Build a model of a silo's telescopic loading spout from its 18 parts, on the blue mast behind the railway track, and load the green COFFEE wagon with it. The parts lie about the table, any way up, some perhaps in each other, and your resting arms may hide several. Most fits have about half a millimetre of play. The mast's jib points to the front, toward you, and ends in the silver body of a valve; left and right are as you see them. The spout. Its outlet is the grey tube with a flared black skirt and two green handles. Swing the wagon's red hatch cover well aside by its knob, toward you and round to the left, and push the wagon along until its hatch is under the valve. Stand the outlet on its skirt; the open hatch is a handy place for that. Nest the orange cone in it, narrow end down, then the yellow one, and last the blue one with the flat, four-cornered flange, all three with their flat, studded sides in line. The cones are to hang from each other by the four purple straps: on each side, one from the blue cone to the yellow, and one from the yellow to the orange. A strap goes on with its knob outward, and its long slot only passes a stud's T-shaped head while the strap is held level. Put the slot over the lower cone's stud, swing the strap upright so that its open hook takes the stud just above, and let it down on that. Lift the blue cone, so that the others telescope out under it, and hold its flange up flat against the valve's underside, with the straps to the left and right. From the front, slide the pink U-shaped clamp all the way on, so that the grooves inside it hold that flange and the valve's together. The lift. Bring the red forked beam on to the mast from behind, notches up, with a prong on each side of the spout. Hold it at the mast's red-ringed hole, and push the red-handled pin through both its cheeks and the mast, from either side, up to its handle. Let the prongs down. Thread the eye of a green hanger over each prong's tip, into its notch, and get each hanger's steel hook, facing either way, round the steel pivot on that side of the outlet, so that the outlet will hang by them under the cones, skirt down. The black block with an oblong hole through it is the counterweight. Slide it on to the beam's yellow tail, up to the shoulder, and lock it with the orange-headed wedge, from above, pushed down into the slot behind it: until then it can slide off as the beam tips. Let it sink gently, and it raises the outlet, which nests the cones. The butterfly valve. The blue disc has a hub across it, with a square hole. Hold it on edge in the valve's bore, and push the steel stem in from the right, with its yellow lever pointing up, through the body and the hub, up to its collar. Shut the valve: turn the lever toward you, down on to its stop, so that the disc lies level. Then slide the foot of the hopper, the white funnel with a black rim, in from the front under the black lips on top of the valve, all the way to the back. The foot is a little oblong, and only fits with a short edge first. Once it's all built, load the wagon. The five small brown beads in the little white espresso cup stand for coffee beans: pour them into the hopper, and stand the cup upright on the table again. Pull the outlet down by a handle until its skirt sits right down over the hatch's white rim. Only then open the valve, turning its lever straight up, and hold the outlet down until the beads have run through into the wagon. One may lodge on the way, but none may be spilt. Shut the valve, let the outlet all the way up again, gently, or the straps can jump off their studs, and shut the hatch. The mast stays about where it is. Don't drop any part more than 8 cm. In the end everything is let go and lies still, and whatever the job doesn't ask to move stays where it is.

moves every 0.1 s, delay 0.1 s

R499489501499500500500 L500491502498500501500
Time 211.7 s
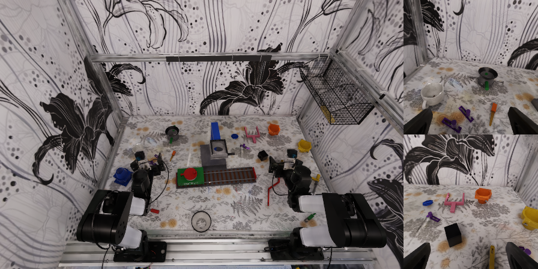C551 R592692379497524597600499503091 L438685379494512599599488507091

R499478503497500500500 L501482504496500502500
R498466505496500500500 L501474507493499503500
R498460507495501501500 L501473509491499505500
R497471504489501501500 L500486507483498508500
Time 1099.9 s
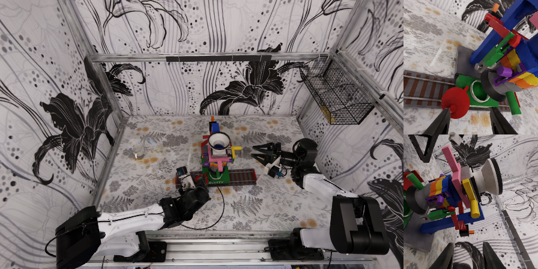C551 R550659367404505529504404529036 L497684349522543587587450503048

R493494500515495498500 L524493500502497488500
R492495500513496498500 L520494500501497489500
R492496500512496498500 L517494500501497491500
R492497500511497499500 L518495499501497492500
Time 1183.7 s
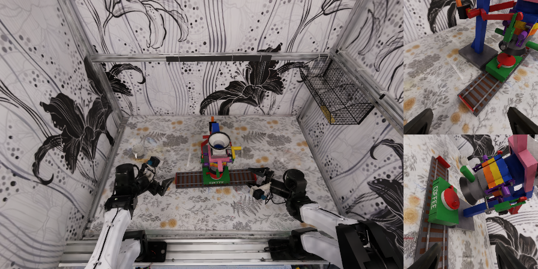C551 R549687353418524551509416553071 L461679353560545566574500433089

R506495489491500505513 L510489496502509497500
R505493490492500505500 L509488498502507497500
R505491491493500506500 L508489499502506497500
R505490492493500506500 L506489500502504498500
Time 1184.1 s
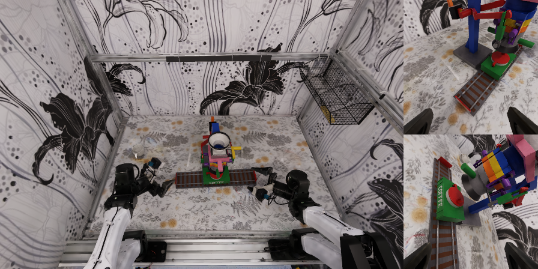C551 R551688351419527552513422561089 L463679352564544563570500429089

R503489493495499505500 L505493500502503498500
R500489494497498504500 L503496500
R498490495499497503500 L502499500
R498490495501497503500
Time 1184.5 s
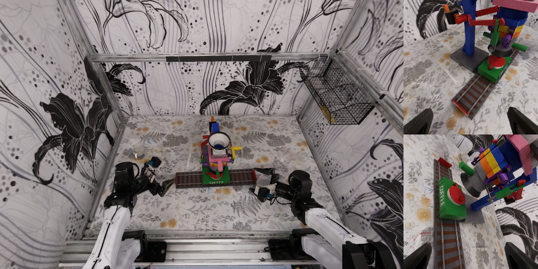C551 R553688350419529552516426566089 L464677352566543561568499427089

R498489496502497503500
R498488497503497503500
R497490497503497503500
R498493498502498502500
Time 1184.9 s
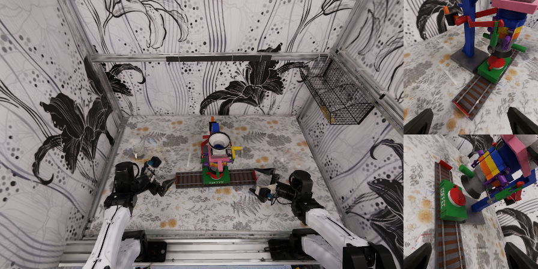C551 R553687349418527551516427566089 L464677352567542562568500427089

R499496500
R500497501
R500498501 L499502500
L499502500
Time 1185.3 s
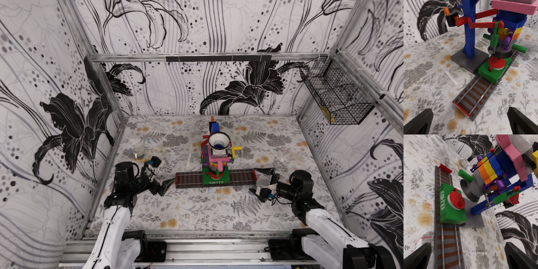C551 R552686349417526549516427566089 L464676352567542562568501427089

L499502500
hold
hold
hold
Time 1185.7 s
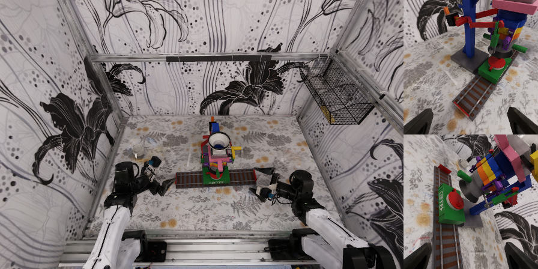C551 R552685349417525550517426565089 L464676352567542562568500427089

hold
hold
hold
hold
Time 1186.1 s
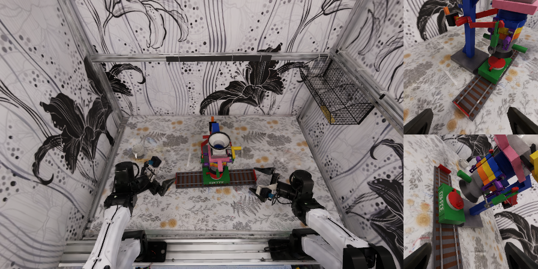C551 R552685349417525550517426565089 L464676352567542562568500427089

hold
hold
hold
hold
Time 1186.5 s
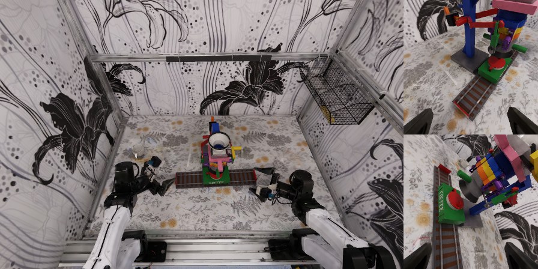C551 R552685349417525550517426565089 L464676352567542562568500427089

hold
hold
hold
hold
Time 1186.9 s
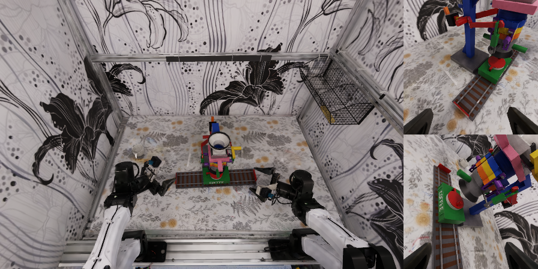C551 R553685349417525550517426565089 L464676352567542562568500427089

done
